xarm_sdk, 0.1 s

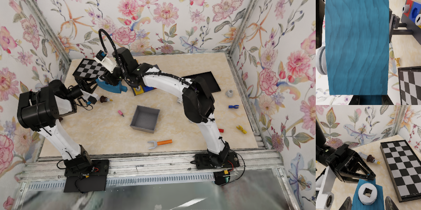R 369 202 250, 38 82 -43, 90 -43 -3, 41. L 401 266 171, 58 -82 -1, -1 1 -100, 24. Camera -183 -39 834, 53 0 -85, -5 -100 -3
right.set_servo_cartesian([369.4, 201.5, 249.6, -176.4, -64.8, 61.1])
right.set_gripper_position(374)
left.set_servo_cartesian([401.5, 265.8, 171.1, -90.8, -0.3, -144.7])
left.set_gripper_position(221)

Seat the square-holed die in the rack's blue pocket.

right.set_servo_cartesian([376.4, 221.5, 223.9, -175.7, -63.6, 61.3])
right.set_gripper_position(376)
left.set_servo_cartesian([401.5, 265.8, 170.8, -90.8, -0.3, -144.7])
left.set_gripper_position(0)
